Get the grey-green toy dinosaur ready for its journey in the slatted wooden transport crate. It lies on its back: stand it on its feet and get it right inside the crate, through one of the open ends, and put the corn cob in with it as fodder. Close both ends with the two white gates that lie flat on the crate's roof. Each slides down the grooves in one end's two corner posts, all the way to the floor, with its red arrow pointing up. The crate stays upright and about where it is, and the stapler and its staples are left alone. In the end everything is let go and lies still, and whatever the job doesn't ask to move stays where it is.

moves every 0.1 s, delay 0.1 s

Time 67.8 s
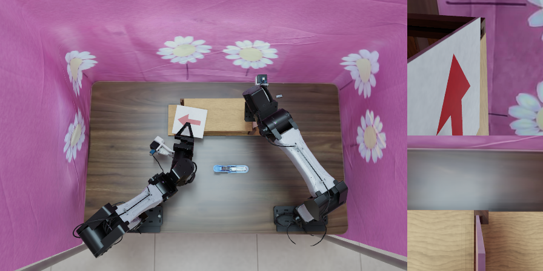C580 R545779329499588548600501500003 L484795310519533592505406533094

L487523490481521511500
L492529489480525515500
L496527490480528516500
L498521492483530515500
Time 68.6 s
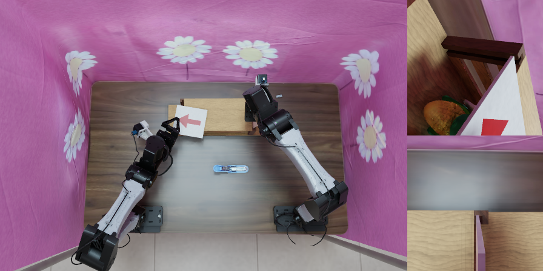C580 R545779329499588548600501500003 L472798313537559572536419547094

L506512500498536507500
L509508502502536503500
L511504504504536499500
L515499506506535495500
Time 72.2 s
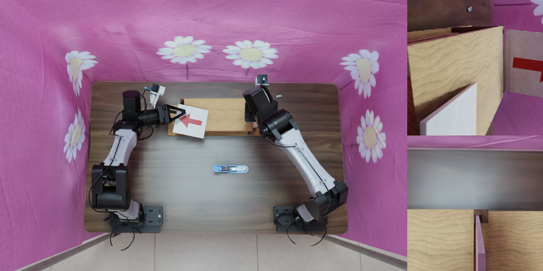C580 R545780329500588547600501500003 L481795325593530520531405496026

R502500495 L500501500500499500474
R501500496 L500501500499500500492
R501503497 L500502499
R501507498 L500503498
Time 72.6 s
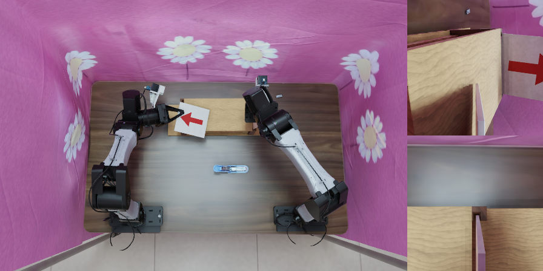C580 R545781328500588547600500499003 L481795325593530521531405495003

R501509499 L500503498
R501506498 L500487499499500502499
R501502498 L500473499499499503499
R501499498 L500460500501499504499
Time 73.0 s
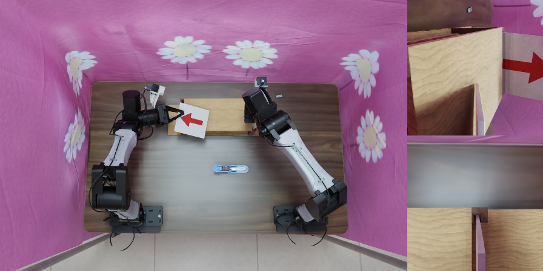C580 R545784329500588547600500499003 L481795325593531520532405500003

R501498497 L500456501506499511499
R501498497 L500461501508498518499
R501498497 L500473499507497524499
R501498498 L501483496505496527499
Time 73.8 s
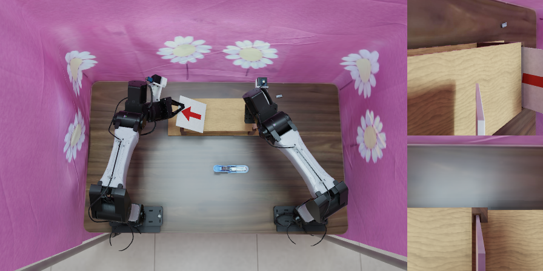C580 R545783328500588548600501499003 L482781327573563528566425496003

L491484498508495531499
L490483498508494531499
L489483499508494531499
L489482500507494531499
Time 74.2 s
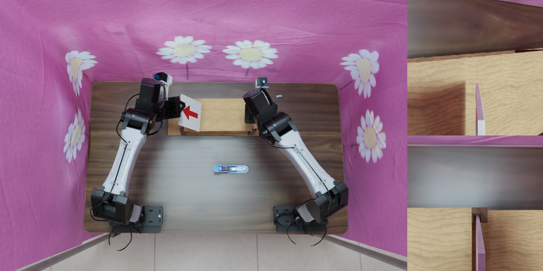C580 R545783328499587548600501499003 L482777327551579534585447495003

L488484501507494531499
L487489502505493531499
L486494502504493532499
L485494502504492532499
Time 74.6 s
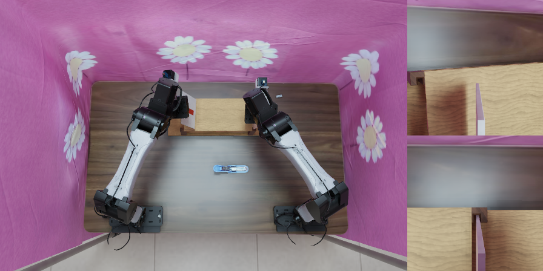C580 R545783328499587548600501499003 L483772328528587541596471495003

L484498501504493526499
L484501500504494520499
L484505499503494515499
L488506501503495512499
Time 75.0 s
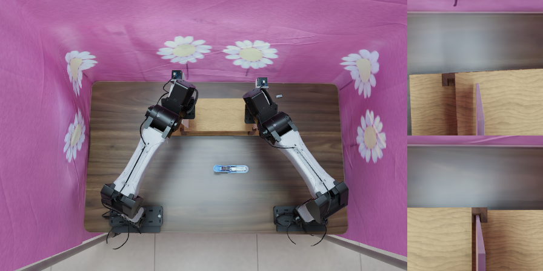C580 R545783328499587548600501499003 L481773328509589544600491497003

L492509501502496511499
L494508500501497509499
L495505501501497507499
L495502501502498505499
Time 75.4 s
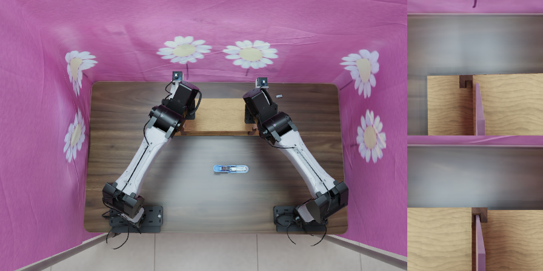C580 R545783328499587548600501499003 L480775328502589545600498499003

L495500500502498504499
L496500500501498503499
L497498500502498503499
L498498500
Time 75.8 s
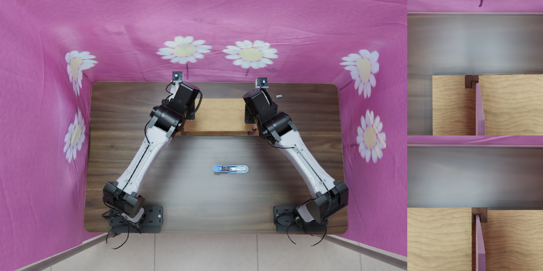C580 R545783328500587548600501499003 L479776328500589545600500500003

L498498500
L498498500
L498499500
hold
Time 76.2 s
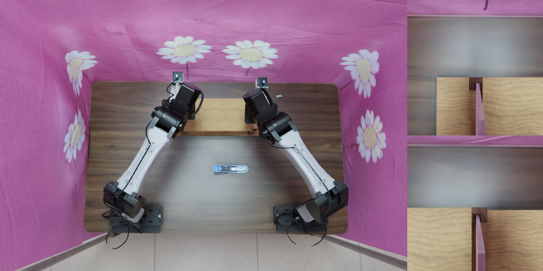C580 R545783328500587548600501499003 L479775329498589546600502501003

hold
hold
R500504504497500500499 L501501498502500499499
R500508508493500500499 L503503497504500499499
R499514510491500500499 L503501497504500499499
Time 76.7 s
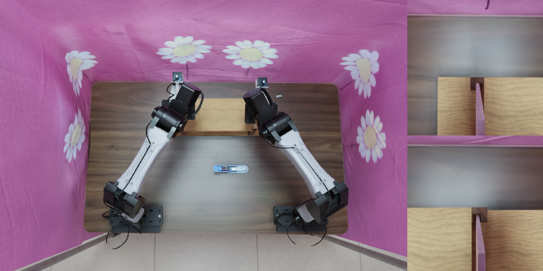C580 R545783328500588548600501499003 L479778328497589545600503501003

R498520512490500500499 L504493500506500498499
R497527509492499499499 L503491502505500498498
R497529508494499499499 L501492502504500498499
R497523507497499499499 L501491501503500498499
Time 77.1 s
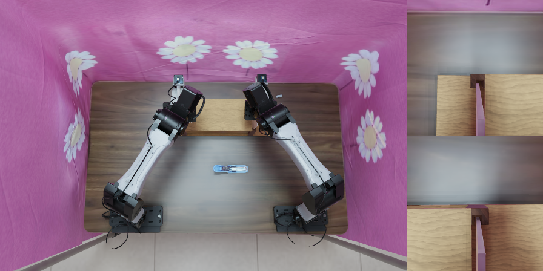C580 R545788330500592540600501498003 L479778328497588547600503501003

R497524507 L501491501503500498499
R497525507 L501492500503500498498
R497525507 L501494500
R497523507 L501497500
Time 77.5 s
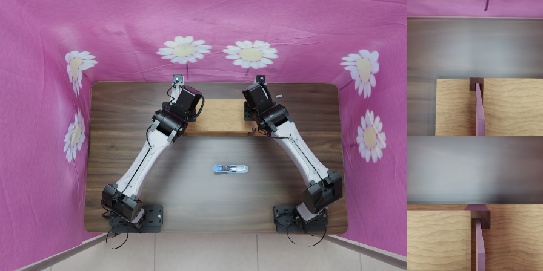C580 R546792330500592539600501498003 L479776328498587549600501501003

R497522507
R497521507 L501503500
R497519507 L500503500
R496519507 L500502500
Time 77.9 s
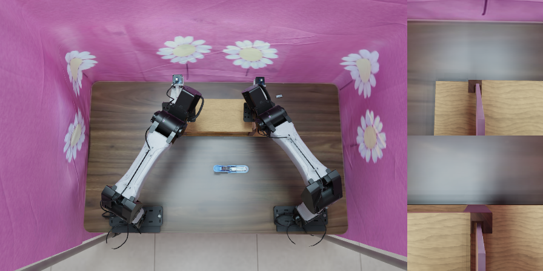C580 R546795330499592538600501498003 L479776328499587550600501501003

R496519508
R497517508
R497515508
R497512508
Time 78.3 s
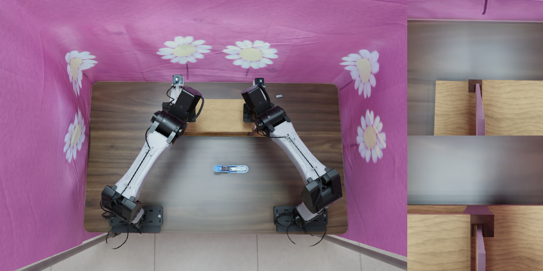C580 R546797330500592538600501498003 L479776328499587550600501501003

R497511507
R497511508
R497511507
R497509507
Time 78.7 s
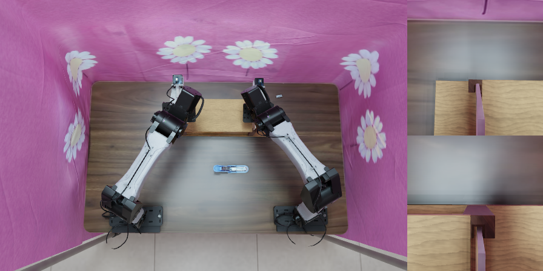C580 R545799330500593537600500499003 L479776328499587550600501501003

R497504507
R498499507
R498497506
R498496506
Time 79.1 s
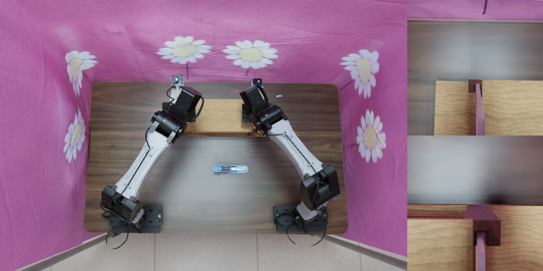C580 R545801330500593536600500499003 L479776328499587550600501501003

R498496506
R498497505
R498496505
R498497504
R498497504
R498497504
R498497504
R498497504
R499497504
R499497504
R498497503
R499497503
R499497503
R499497503
R499497503
R499498503
R499497503
R499498502
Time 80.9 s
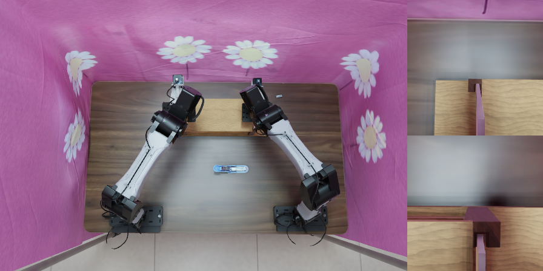C580 R545801331500593537600500499003 L479776328499587550600501501003

R499498501
hold
hold
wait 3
R500499501500500501534 L500504500
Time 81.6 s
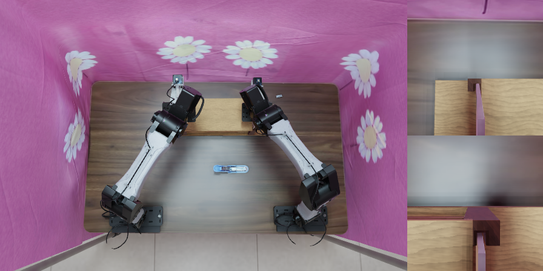C580 R545801331500593537600500499003 L479776328499587550600501501003

R500499501500500501534 L500508500
R501501497498500500521 L500511500
R507509487493500497500 L500514500
R509511484492500496500 L500511500
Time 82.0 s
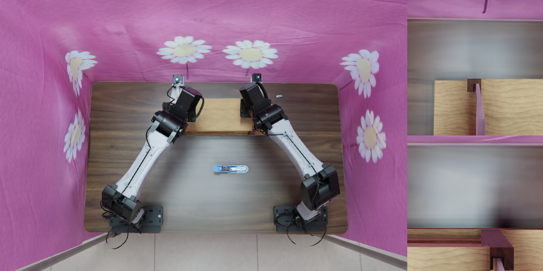C580 R543798335497590544600504500036 L479778328498587549600501501003

R508511485492500496500 L500506500
R507500487493500497500 L500503500
R505488490495500498500 L500503500
R506474485497500499500 L500503499
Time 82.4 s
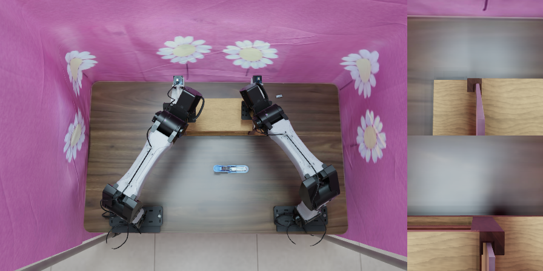C580 R545798332500592539600501499036 L480779328498587549600501501003

R507465480 L500502499
R510464474
R508467478
R507469481 L500497499
